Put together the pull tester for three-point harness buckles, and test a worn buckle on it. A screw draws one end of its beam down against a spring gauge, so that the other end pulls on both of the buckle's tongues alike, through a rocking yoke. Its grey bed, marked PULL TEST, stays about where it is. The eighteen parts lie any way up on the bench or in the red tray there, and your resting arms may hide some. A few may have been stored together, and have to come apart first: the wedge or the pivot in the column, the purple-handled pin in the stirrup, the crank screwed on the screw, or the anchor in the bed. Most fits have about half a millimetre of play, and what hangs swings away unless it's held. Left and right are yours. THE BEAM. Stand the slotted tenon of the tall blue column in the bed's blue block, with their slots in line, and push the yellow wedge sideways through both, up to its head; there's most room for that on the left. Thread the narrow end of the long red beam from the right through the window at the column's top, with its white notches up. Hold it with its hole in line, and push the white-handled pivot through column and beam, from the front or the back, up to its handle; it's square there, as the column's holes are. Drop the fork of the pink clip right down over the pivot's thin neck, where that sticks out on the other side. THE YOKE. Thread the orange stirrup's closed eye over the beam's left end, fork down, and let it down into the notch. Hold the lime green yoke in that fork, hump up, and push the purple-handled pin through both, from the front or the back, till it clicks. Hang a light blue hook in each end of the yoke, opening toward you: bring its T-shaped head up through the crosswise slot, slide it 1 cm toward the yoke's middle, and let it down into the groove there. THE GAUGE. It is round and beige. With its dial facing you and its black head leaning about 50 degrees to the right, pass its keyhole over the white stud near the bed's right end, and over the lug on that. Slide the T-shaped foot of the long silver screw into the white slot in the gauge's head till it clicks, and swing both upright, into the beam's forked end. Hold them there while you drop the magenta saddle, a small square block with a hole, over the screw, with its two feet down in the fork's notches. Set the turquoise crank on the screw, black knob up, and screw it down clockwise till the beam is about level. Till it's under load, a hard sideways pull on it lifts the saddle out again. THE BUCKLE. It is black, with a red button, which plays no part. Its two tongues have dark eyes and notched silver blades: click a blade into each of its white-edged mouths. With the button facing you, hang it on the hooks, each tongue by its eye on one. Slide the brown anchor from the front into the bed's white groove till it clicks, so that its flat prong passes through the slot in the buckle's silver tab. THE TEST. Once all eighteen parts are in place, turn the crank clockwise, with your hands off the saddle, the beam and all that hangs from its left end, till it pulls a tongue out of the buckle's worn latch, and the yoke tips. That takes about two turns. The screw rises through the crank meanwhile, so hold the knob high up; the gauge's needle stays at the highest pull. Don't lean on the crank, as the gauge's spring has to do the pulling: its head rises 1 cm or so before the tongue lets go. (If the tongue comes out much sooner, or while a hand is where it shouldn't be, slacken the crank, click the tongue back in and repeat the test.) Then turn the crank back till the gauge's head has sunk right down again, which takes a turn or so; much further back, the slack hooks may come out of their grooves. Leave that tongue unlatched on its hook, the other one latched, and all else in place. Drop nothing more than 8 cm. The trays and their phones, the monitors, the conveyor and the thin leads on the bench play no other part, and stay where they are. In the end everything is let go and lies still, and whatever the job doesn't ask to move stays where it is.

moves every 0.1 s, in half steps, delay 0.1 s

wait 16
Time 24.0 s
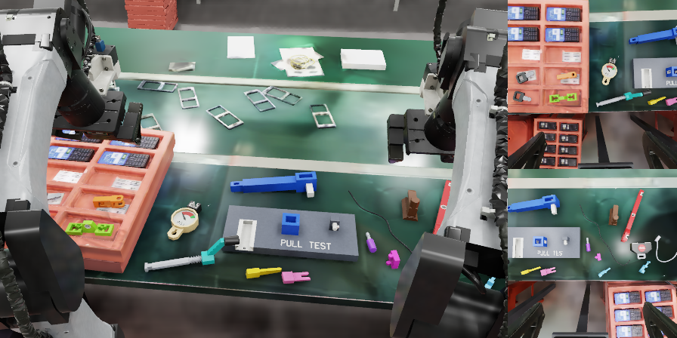C540 R568608376504588547600500492093 L446607388505588548599500489093

L508502529501514508460
L514504557503528516460
L523508582502538522473
L528504594506542524494
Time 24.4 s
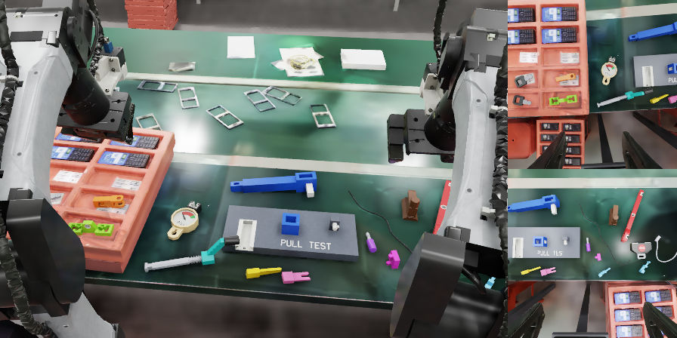C540 R568608376504588547600500492093 L449611395506590544597505477050

L523496576509536521500
L525498570509534519500
L531504570507534517500
L535508573507534517500
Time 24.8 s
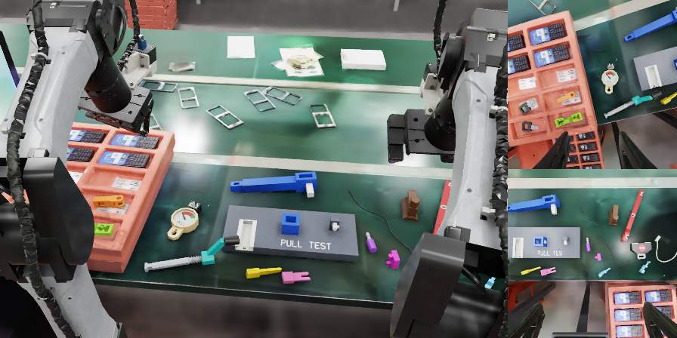C540 R568608376504588547600500492093 L453613404506590543592512462049

L541520575505534516500
L543522573505534516500
L545520571505534514500
L549522570505534514500
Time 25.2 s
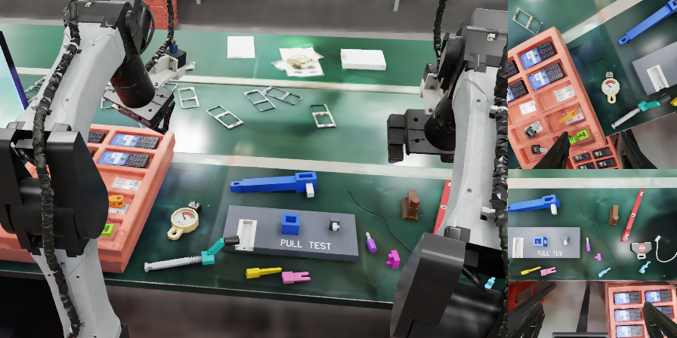C540 R568608376504588547600500492093 L461620416507592539581518445049

L550526568505534514500
L552530564505534514500
L556532562505534514500
L556536560505534514500
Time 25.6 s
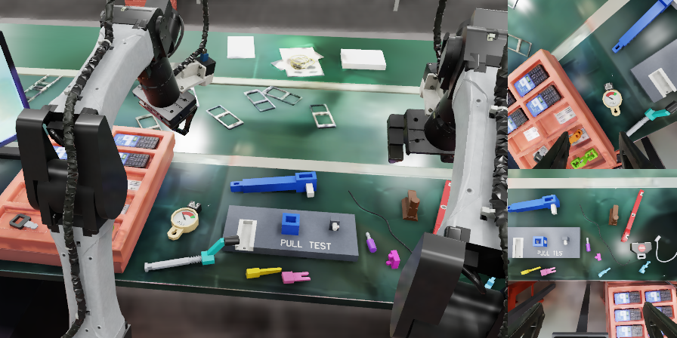C540 R568608376504588547600500492093 L470627424507593537569522431049

L558536560505534514500
L541522545505526510500
L541524541505526510500
L545530539505526510500
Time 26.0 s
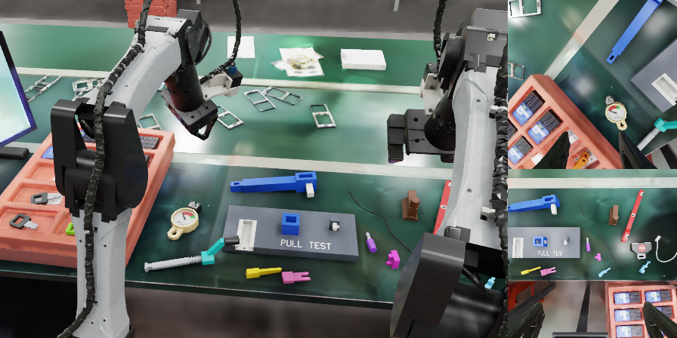C540 R568608376504588547600500492093 L477633429507593535559524423049

L559538544505530512500
L550534537503524510500
L550538533503524510500
L548538531503526510500
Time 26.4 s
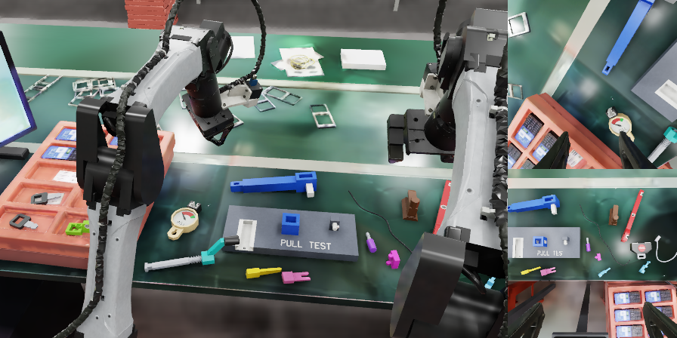C540 R568608376504588547600500492093 L485640433507594533547526416049

L558544536505530510500
L544534531503522508500
L550542525503524508500
L552542526503526508500
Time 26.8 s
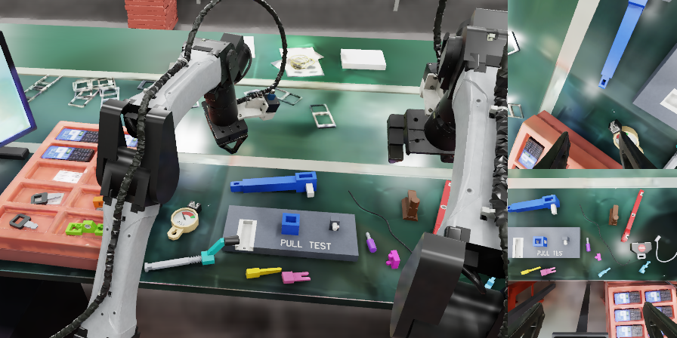C540 R568608376504588547600500492093 L492648437506595532535528411049

L562550528503530510500
L551540523503522508500
L551546517501522508500
L549548513501524508500
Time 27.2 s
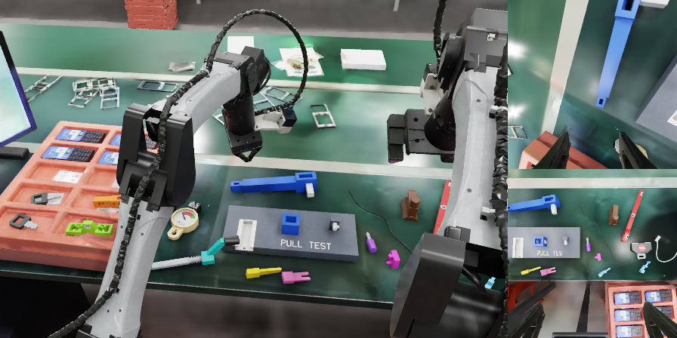C540 R568608376504588547600500492093 L502656439506595531521529407049

L553550516501524508500
L545546515501522508500
L540542507500518506500
L532532504500514504500
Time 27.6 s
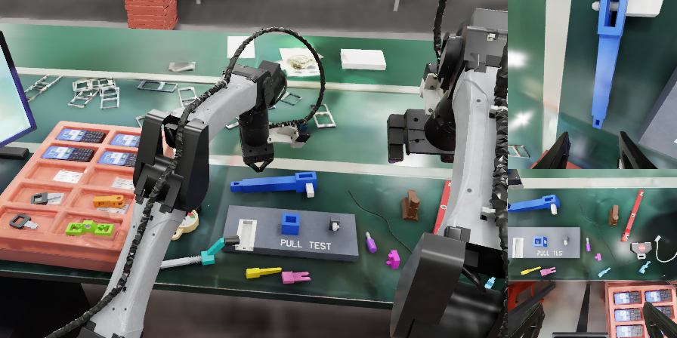C540 R568608376504588547600500492093 L508664440505596529511528405049

L526526504500510502500
L524526504500508502500
L522526503500506502500
L520522503500506502500
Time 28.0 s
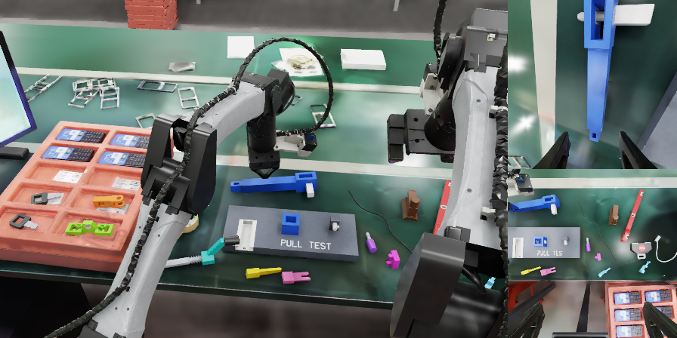C540 R568608376504588547600500492093 L511667439505596528507528404049

L518520503500506502500
L516518503
L516518503500506502500
L516518503
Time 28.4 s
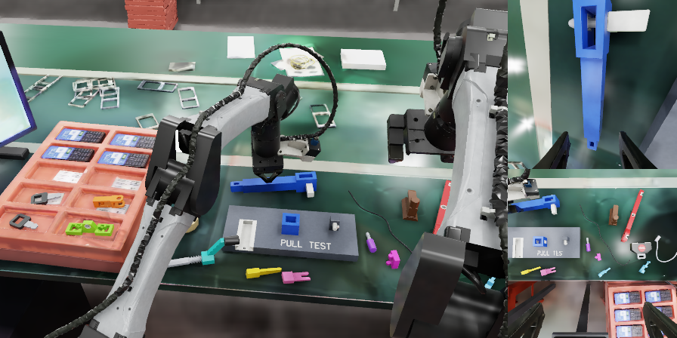C540 R568608376504588547600500492093 L512669439505596528505527404049

L512516503
L510512503
L508506505
L506504504
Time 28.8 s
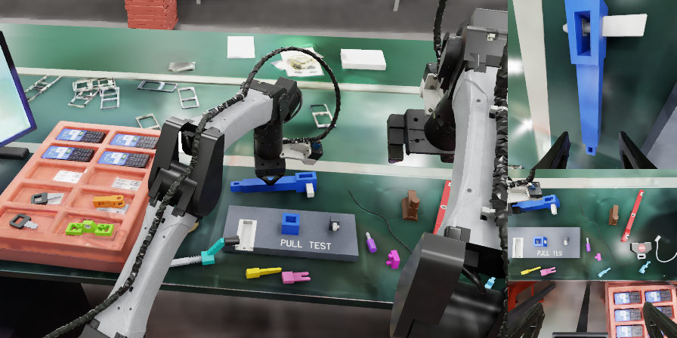C540 R568608376504588547600500492093 L513671439505596527504527404049

L506504504
L506506504
L504506502
L502506500
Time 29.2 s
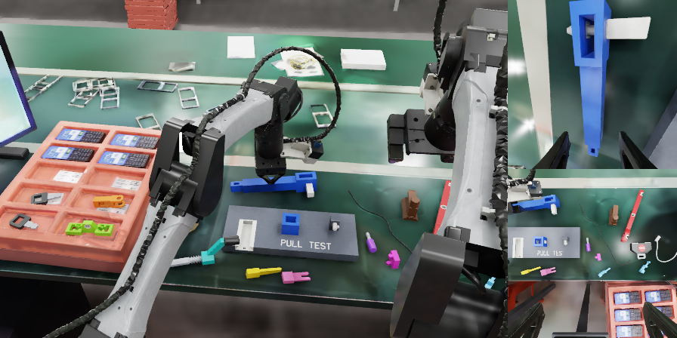C540 R568608376504588547600500492093 L514671440505596528504528404049

L500504498
hold
hold
hold
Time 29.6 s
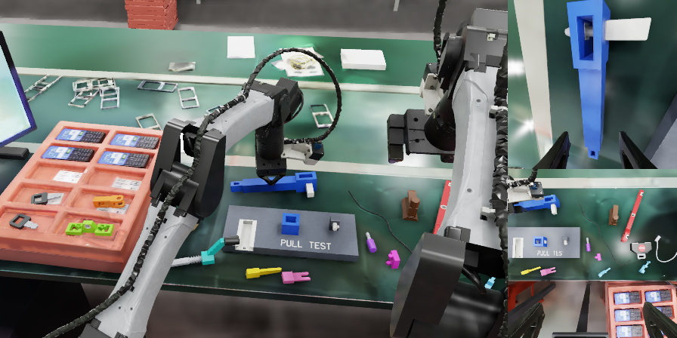C540 R568608376504588547600500492093 L514671439505596528503527404049

hold
L502512506
L501526514500500498500
L499538514498500498500
L497540510496500500500
L500534506
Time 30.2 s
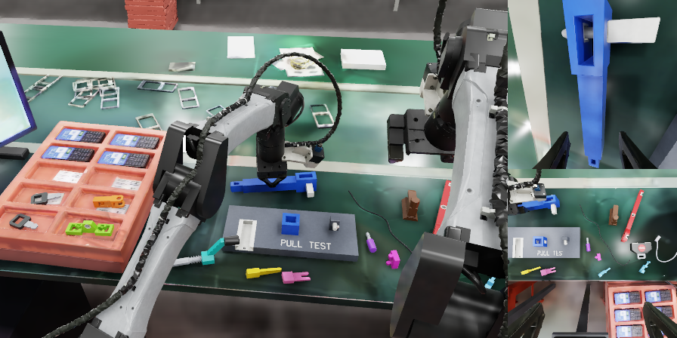C540 R568608376504588547600500492093 L514677440504596526502526403049

L501526510
L503516514
L503514514
L501514512
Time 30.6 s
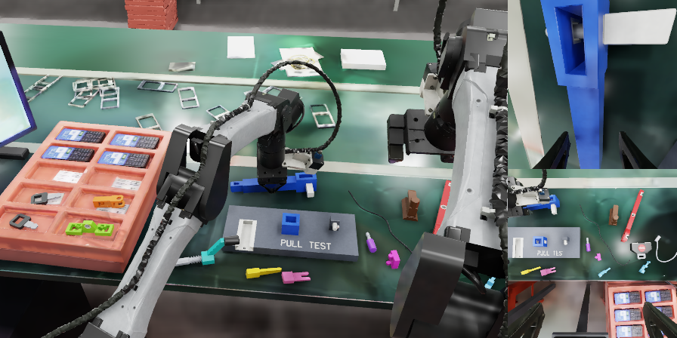C540 R568608376504588547600500492093 L515680441504597525502525403049

L499514510
L497514508
L496514506
L494514502
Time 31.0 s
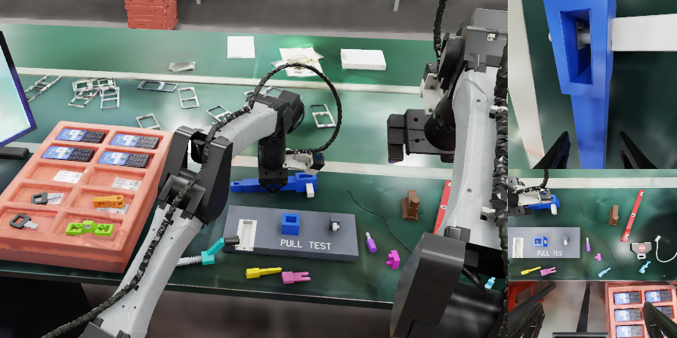C540 R568608376504588547600500492093 L515681442504596527502527404049

L494510502
L494508502
L494506502
L496500502
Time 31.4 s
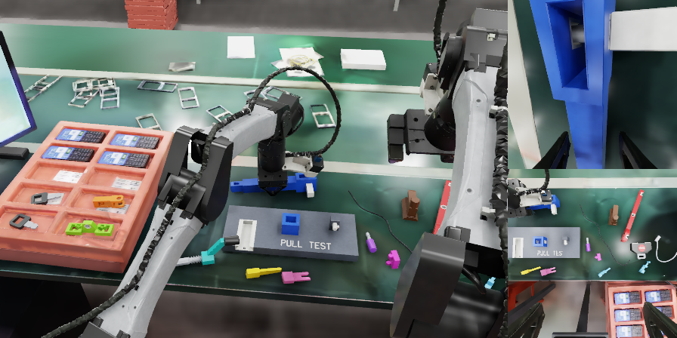C540 R568608376504588547600500492093 L515683442504596526502526403049

hold
hold
L504496498
L502496498
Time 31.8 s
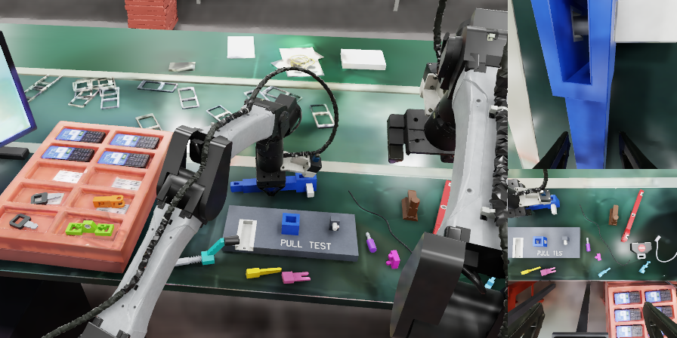C540 R568608376504588547600500492093 L514683442505596526503526403049

L502494500
L502494500
L502494500
L502494500
L502494500
L502494500
L502494500
L502494500
L502494500
L502494500
L502494500
L500496502
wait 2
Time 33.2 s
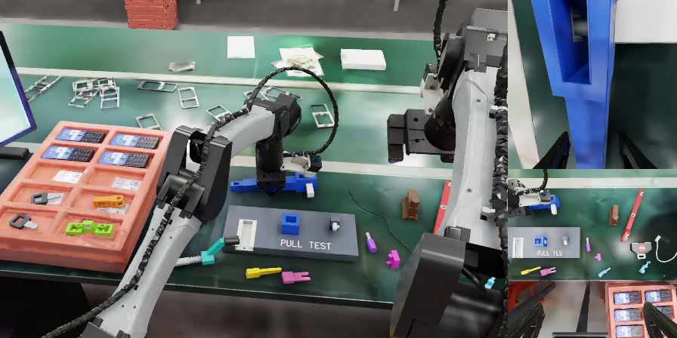C540 R568608376504588547600500492093 L514683442505597526503526403049

L502498500500500500460
L500498500500500500460
L500498500500500500470
L500502500500500500474
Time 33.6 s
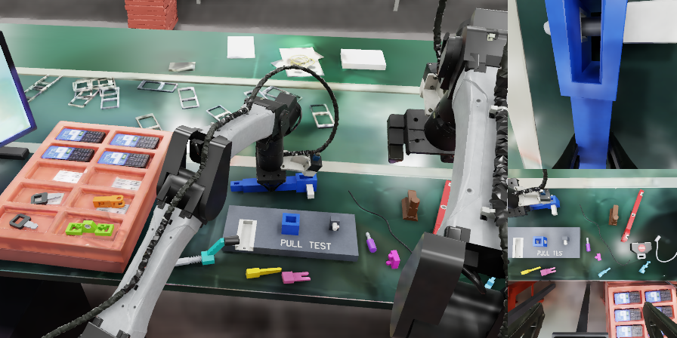C540 R568608376504588547600500492093 L514682442505596526503526403027

L500502500500500500474
L500502500500500500474
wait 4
L500494500
L500486498
L500486500
L500486500
L500486502
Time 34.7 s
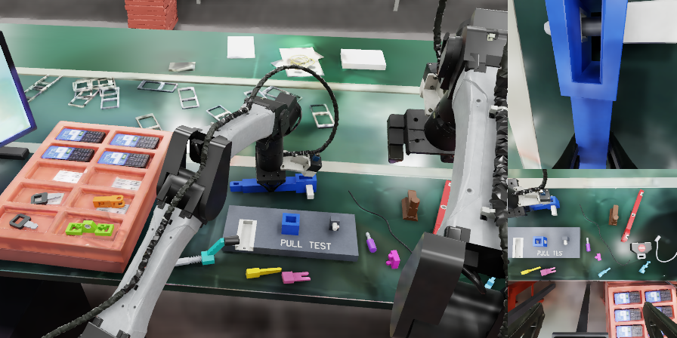C540 R568608376504588547600500492093 L514682442505597525503525403027

L502488504
L502490506
L504490506
L504490506
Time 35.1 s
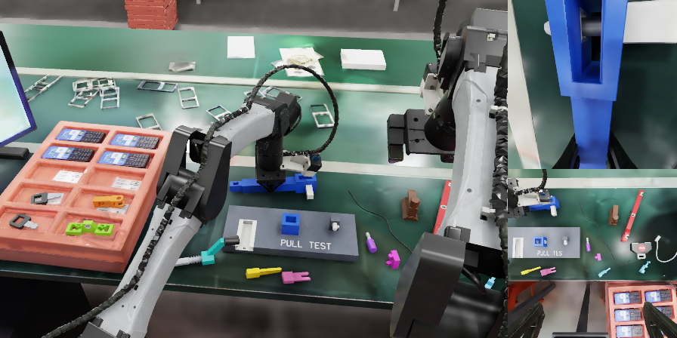C540 R568608376504588547600500492093 L514681442505597525503525403027

L504490504
L502496502
hold
hold
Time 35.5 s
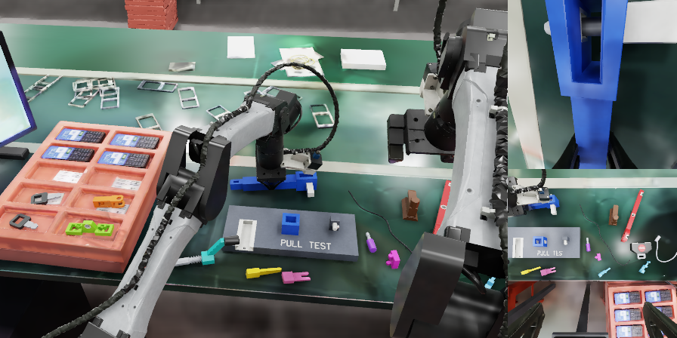C540 R568608376504588547600500492093 L514681442505597526503525403027

R498502530512492501500 L497480490496500502490
R494504562522486501500 L491462479494500504490
R494504558522486501500 L491466481494500504490
R489504571528480502500 L497470488496500502490
R486510583532476504500 L500466496500500500490
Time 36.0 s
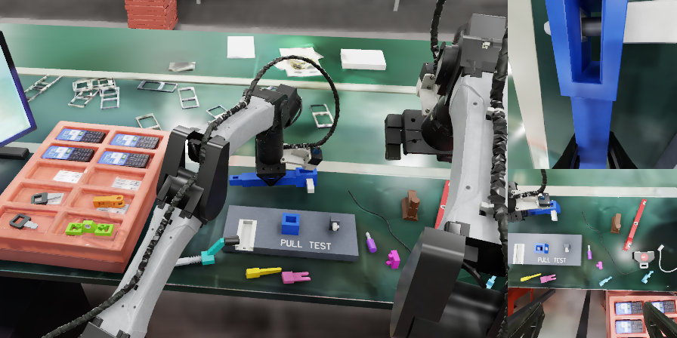C540 R568611382501585553600501496093 L514676441504597524503524403027

R487512579532476504500 L506468502
R483522579532474504500 L510484499499496490490
R481530579532472504500 L515504491493492481490
R479540577530472504500 L517518485488490477490
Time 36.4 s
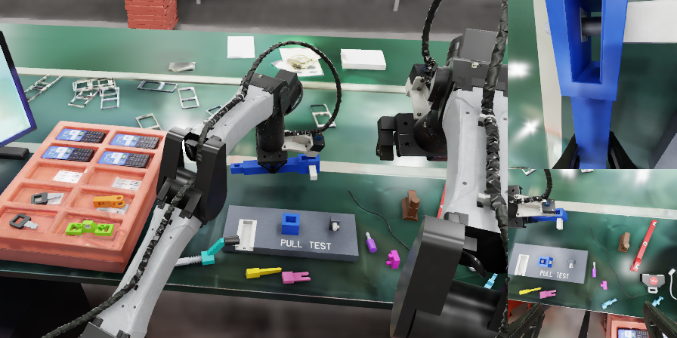C540 R566617392493579561600504506093 L515670442508596527504526404027

R473544572532468504500 L523494488490488467490
R471546570534466504500 L528456498499484458490
R470540560532468504500 L526442504501482458490
R466542554534468504500 L522430505503482454490
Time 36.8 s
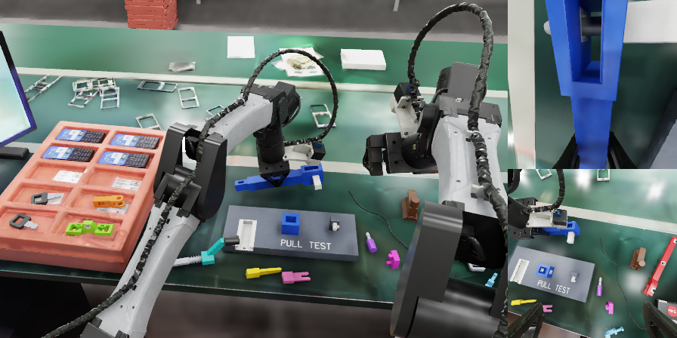C540 R563629399483573566598507519093 L518673438518596519511517402027

R463544548538466503500 L522430505503480452490
R463536540534468502500 L518444499501484458490
R460536529536466502500 L522440499501484456490
R456534525540464501500 L526438502501484452490
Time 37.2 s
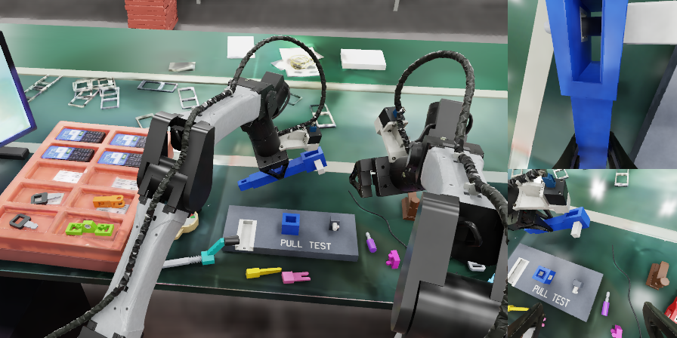C540 R559640402472565571595506531093 L519667437532592521522514404027

R459530517534468500500 L522444499501486456490
R453532507534468500500 L522436499503486454490
R450528501538466501500 L524432502505488450490
R452526495534468500500 L522436501505490454490
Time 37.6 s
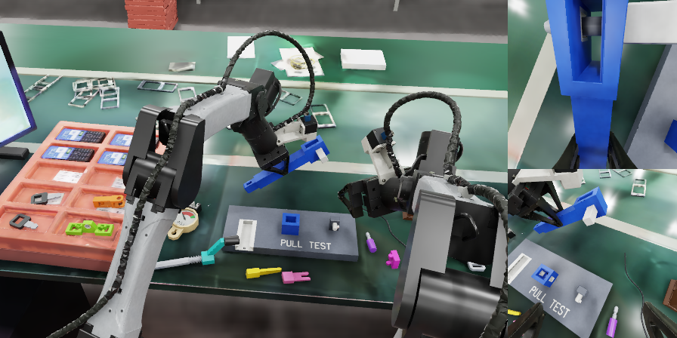C540 R553650401463556574590503543093 L521663435546586522531507405027

R451526485532468502500 L524434504505492452490
R449522481532468500500 L526432504507492452490
R448528470530470502500 L524436500505494452490
R449534460524472504500 L524428496507496450490
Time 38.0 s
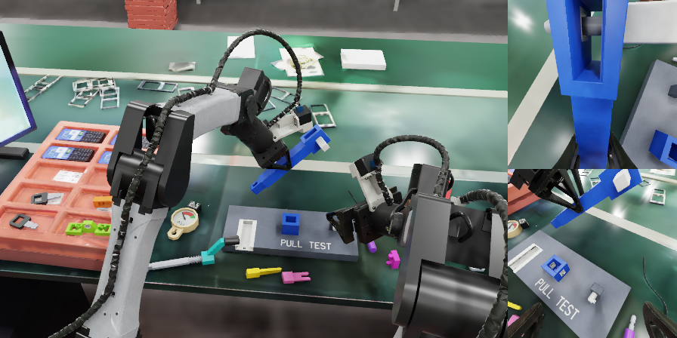C540 R547659395452548574584500554093 L523658433560576524537500407027

R449530456522474503500 L524420496508496444490
R458518467518478503500 L520426497509498451490
R464516469512482503500 L520420493512500447490
R468518470508484503500 L523414490514504443490
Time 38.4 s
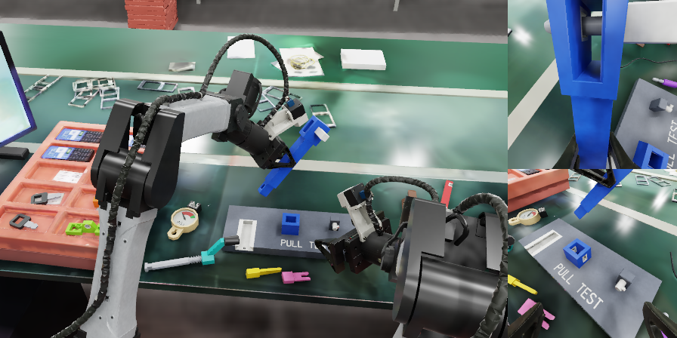C540 R542665388446544572580499560093 L525652431573563526539492408027

R474514474504486502500 L520412477514508439490
R479508485504488502500 L520404471518512435490
R486496497506490502500 L514404467522516437490
R486496497504492502500 L511406461524520440490
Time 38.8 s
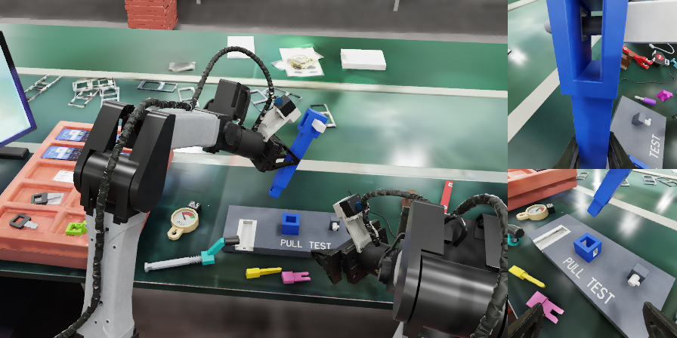C540 R540667386445544571579499562093 L526647426587543525534484407027

R486496497504494502500 L507410454528522444490
R488498495502494502500 L502416448532524448490
R490498495502494502500 L498424442535526452490
R494498498 L494428439537526456490
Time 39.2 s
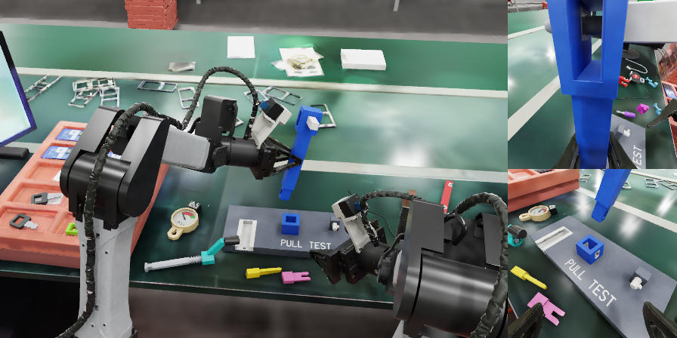C540 R540666386443543570577499563093 L527643419595525520525483405027

R496500498 L490440439539526463490
L486450437538524467490
L484466441534520472490
L484480447530516478490
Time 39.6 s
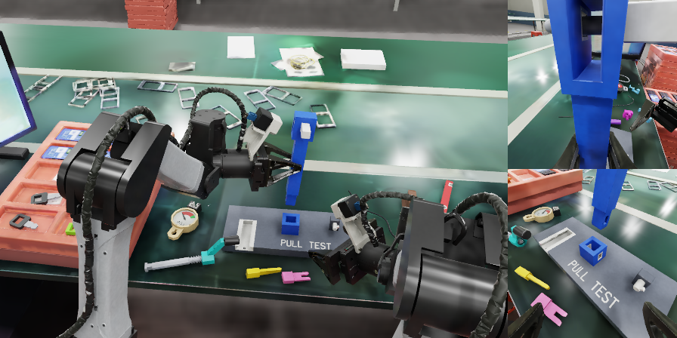C540 R539666386442542570577499564093 L526640410599507511512492401027

L485496461521512485490
L488508471513508491490
L489514483506504494490
L491522489504502496490
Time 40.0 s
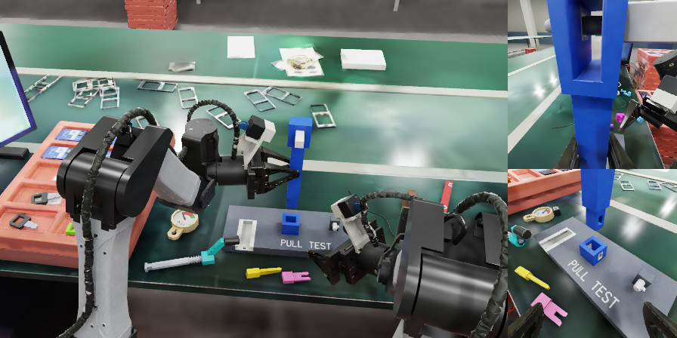C540 R539666386442542570577499564093 L525639406600502507507498400027

L490528493504500496490
L490532495
L490534495
L492528497
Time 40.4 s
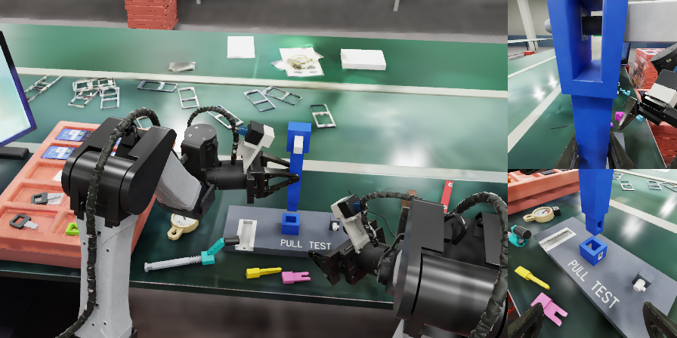C540 R539666386442542570577499564093 L525641406600501507507499400027

L492526497
L492528497498498500490
L492532497
L490532495
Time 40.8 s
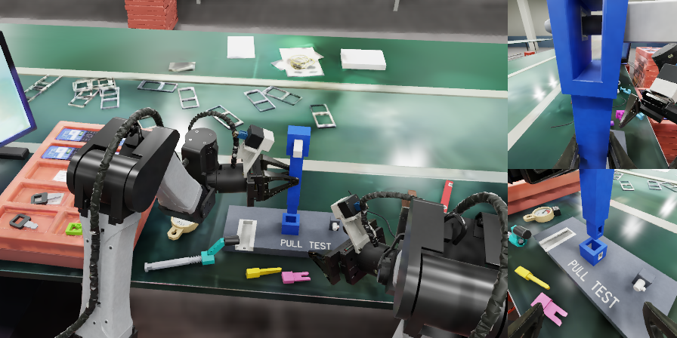C540 R539666386442542570577499564093 L525643406600501507507499400027

L490528495
L490522495
L492518497
L492516497
